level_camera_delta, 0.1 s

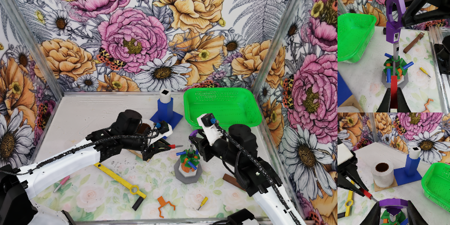R 95 585 396, -61 36 70, 75 0 66, 37. L -3 647 388, 85 51 15, 18 0 -98, 8. Camera 876, 0 76 65, 100 0 0

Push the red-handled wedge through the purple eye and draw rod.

R501504499498500499463 L500500500500500500492
